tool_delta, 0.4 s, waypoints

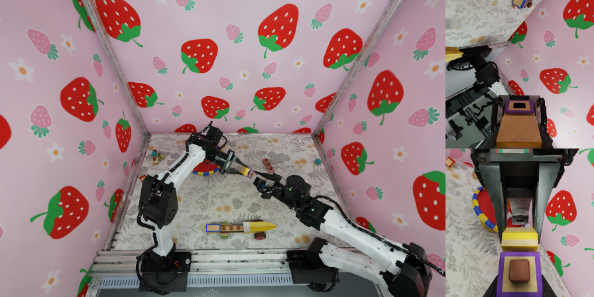R 142 642 380, -67 25 70, 45 -62 64, 31. L 96 636 406, 89 36 -27, 44 -61 65, 31. Camera 904, 1 78 63, 100 -2 0

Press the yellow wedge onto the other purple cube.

R532509498498514499469 L479494526505487500469
